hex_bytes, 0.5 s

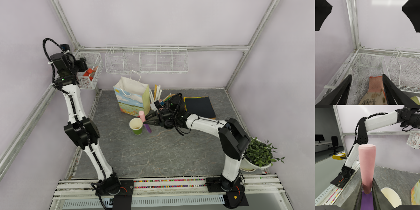R -66 601 379, -95 1 -32, -32 2 95, 20. L -458 448 694, -13 13 98, 99 -3 14, 69. Camera 875, 0 78 63, 100 0 0

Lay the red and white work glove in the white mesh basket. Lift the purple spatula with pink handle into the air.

800800800800800800FFF8B28037BD7FF8937FD3CB
